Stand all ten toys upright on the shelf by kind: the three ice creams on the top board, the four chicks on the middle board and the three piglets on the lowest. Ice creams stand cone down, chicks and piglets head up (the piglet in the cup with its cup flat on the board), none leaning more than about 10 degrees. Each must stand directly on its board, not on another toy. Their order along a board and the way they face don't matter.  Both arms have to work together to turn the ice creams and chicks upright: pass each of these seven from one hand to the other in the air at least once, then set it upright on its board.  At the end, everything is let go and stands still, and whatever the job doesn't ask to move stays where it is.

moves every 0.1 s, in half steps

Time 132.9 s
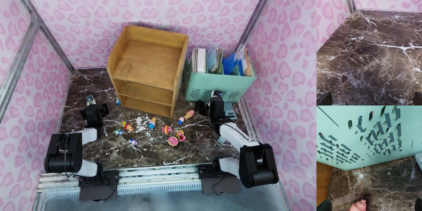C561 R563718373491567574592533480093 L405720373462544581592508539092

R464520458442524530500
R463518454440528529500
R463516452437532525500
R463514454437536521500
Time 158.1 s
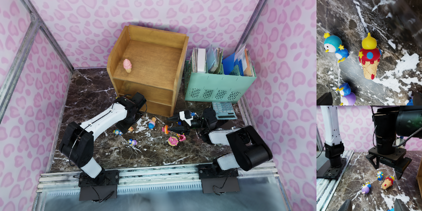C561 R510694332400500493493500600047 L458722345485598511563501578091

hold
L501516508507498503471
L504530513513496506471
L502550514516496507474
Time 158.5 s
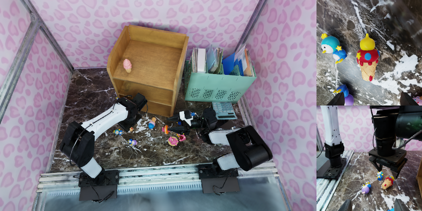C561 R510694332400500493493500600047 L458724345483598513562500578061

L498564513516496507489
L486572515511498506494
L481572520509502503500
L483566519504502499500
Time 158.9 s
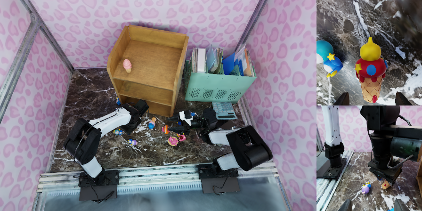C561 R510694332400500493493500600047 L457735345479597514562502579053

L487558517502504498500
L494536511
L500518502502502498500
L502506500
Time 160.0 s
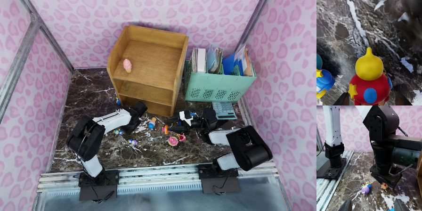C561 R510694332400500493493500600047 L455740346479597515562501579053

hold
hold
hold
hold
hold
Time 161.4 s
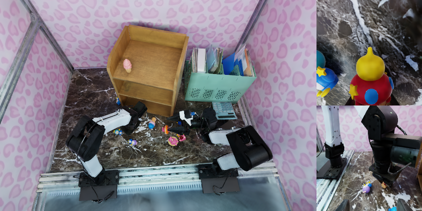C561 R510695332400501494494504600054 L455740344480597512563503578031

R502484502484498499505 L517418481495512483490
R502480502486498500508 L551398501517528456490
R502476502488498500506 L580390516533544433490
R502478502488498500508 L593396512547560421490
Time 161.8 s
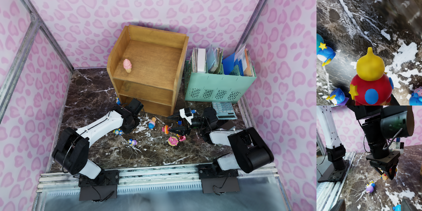C561 R511694333400501494494512599063 L462726343504598522571482568031

R500476502488498500505 L597406507554572417490
R500478502486498500508 L596412501563578422490
R500478502486498500505 L596406503574582426490
R502478502486498500508 L596396505587582432490
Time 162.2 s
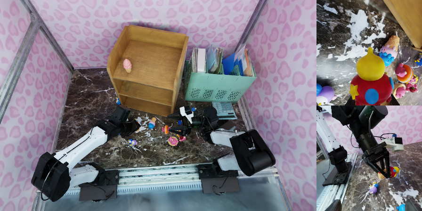C561 R511692333400501494495520598072 L471718339546582535576444533031

R502476502488498500506 L594386504596582434490
R502474502488498500508 L590388502603580441490
R500474502488498500505 L585390499606578445490
R500476502486498500508 L582384492615576447490
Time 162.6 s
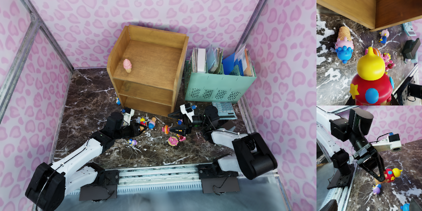C561 R511690333400501494495527596082 L481712335576553537562423483031

R502478502486498500506 L578374484621576448490
R502478502488498500508 L575374477625574450490
R502476500488496502505 L569376467627572451490
R500476500490496502500 L564378470626568455490
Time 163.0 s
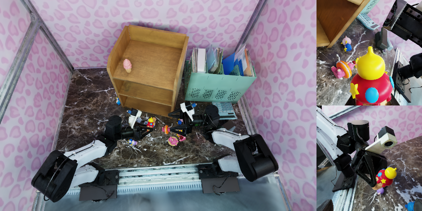C561 R512690334400501494495535594090 L491705332594523525534432435031

R500480500492498501500 L558378473624562456490
R498482500500498502500 L544404484595544465490
R498482500507498503500 L532430496567528474490
R498482500509498503500 L518440499545516480490
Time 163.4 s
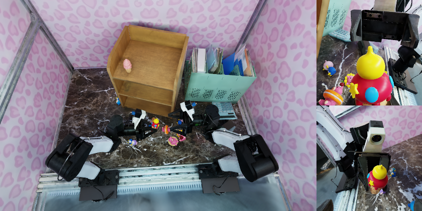C561 R512689334400501494495538592090 L496700330599507511513454412031

R498484500509498503500 L512446500534512484490
R498484500509500503500 L510450498528508487490
R498482500509498503500 L508454501524506488490
R498482500509498503500 L508458501521506490490
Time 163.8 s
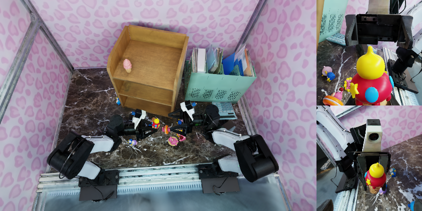C561 R512689334400501494495537593090 L497698330599504509510458410031

R498484502507500503500 L506460501521506490490
R500492500 L506464501517504491490
L504476499513502494490
L502486498508502497490
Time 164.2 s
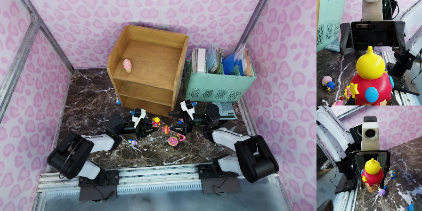C561 R512688334400501494495536593090 L498694330600500508507465407031

L502492500
hold
hold
hold
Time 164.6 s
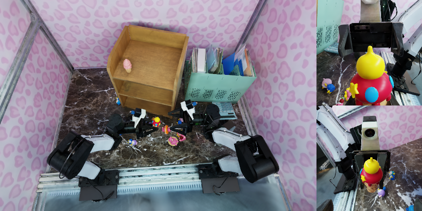C561 R512687334400500494494534594090 L498693330600499507506466406031

hold
hold
hold
R487500506500502500471
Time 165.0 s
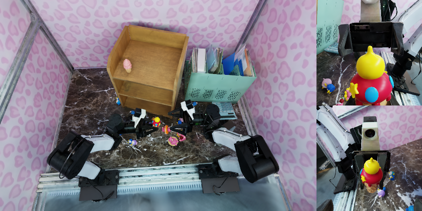C561 R512687334400500494494534594084 L498693330600499507506466406031

R474498513500506500471
R456494516502508502482
R442490516502508502500
R438490517503510504500
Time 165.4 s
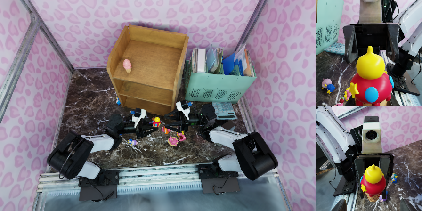C561 R505686333400500493493534594060 L498693330600499507506466406031

R438492515503510504500
R444496514502510502500
R448498513500508500500
R463498511500506500500
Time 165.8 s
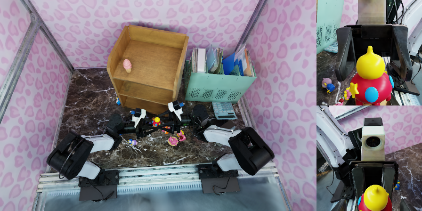C561 R497686332400499492493534594060 L498694330600500507506466406031

R477504506498502498500
R489506506
R491504508
R493504507
R493504507
R493502507
R493502507
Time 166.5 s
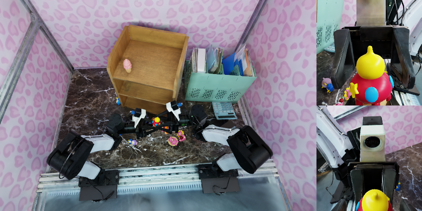C561 R496687332400500492493534594060 L498694330600500507506466406031

R493502505
R495500505
R496502503
hold
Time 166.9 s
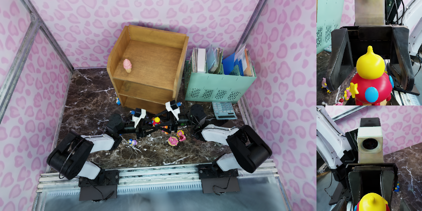C561 R495687333400500493494534594060 L498694330600500507506466406031

hold
hold
hold
hold
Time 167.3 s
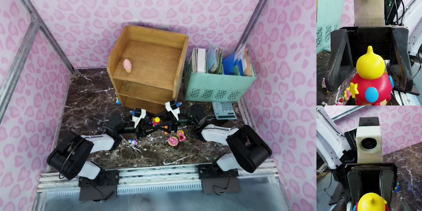C561 R495687333400500494494535594060 L498694330600500507506466406031

R500500500500500500460
R500500500500500500460
R502500500500500500460
R500500502500500500462
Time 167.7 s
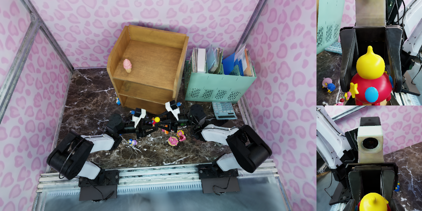C561 R495687333400500493494535594039 L498694330600500507507466406031

R500500500500500500462
R500500500500500500462
L500500498500500498518
L500500498500500498518
L500500498500500500516
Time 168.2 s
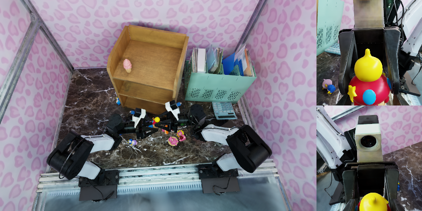C561 R495687333400500493494535593039 L498693330600499507507467406048

L500504498
L498506498
L498506498
L496506499
L493506497496502501500
L488508492
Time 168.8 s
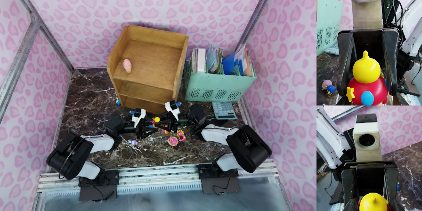C561 R495687333400500493494535593039 L498693330600499507506467406048

L484508489496504503500
L471510483494506503500
L458510481494508503500
L440516480492508503500
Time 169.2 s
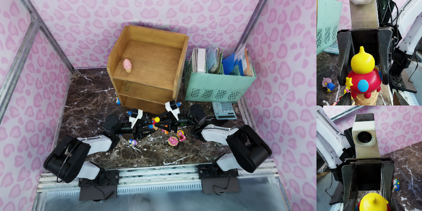C561 R495687333400500493494535593039 L493692328600499505505467406048

L427520480490508504500
L434514491494502503500
L449508499496498501500
L473508497
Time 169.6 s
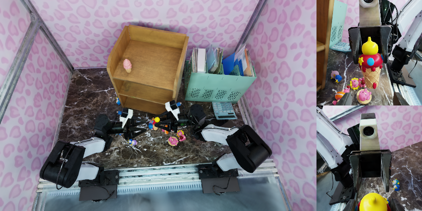C561 R495687333400500493494535593039 L484692329600499508507468406048

L487512494
L494510491
L495510495
L495510495
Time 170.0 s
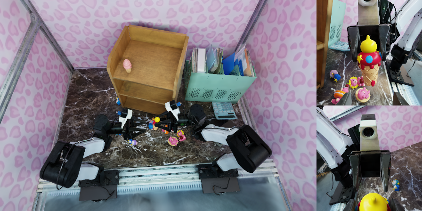C561 R495687333400500493494535593039 L483692329600499507506467406048

L495510497
L495508497
L498504500
L498504500
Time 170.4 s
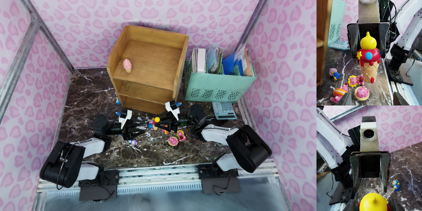C561 R495687333400500493494535594039 L483693328600499507506466406048

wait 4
R498502511486514492490 L491526508500486510500
R496504521471528485490 L482550513500474520500
R503498526462542478490 L472560513508464533500
R509494529455550473490 L466560512516462542500
